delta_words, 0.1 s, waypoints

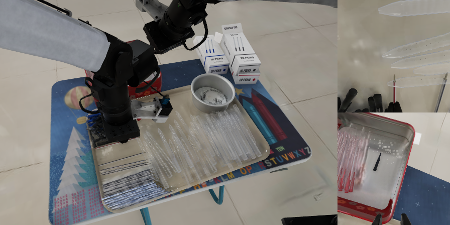R -15 359 496, -34 85 41, 78 0 63, 22. L -90 475 302, 1 100 -1, 32 -1 -95, 2. Camera 491, 3 78 63, 100 -4 0

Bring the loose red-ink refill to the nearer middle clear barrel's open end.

R right 0 cw 1 open 1 L right 14 up 6 away 5 tipaway 2 cw 1 tipright 3 close 2
